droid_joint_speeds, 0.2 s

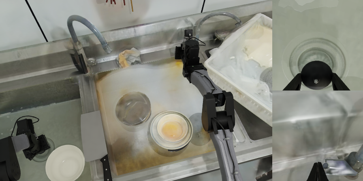R joints -5 164 139 8 7 2, 746 -400 133, 93 -21 -31, -22 -98 0, 2. L joints 7 145 85 -14 -3 -12, 466 380 -80, 25 10 -96, 32 -95 -1, 55. Camera 6 -5 988, 53 -10 -84, -23 -97 -2

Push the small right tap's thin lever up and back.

[0.00, 0.00, 0.00, 0.00, 0.00, 0.00, 0.98, 0.01, 0.00, 0.00, -0.01, 0.00, 0.01, 0.51]
